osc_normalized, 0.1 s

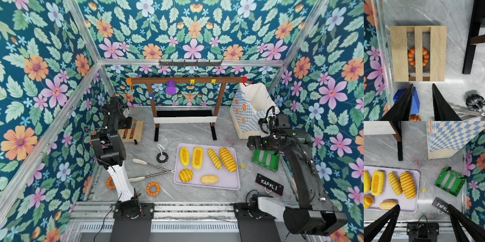R 251 -313 247, 41 0 -91, 0 -100 0, 93. L 439 414 130, 24 1 -97, 2 -100 -1, 35. Camera -127 72 901, 63 -1 -78, 0 -100 1

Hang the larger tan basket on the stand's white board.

[0.000, 0.000, 0.000, 0.000, 0.000, 0.000, -1.00, 0.024, 0.015, -0.017, -0.003, 0.009, -0.002, 0.27]
